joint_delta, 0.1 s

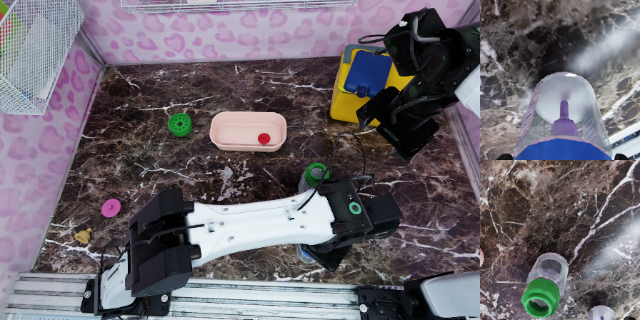R joints 14 89 91 -82 -1 64, 289 -227 223, 14 5 -99, -75 -64 -14, 67. L joints -75 127 108 -72 -1 -35, 111 -108 76, 0 2 -100, -64 -76 -2, 61. Camera -4 -8 699, 46 9 -88, 4 -100 -8

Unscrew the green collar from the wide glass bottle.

R500500500500500500499 L500492502496498500501
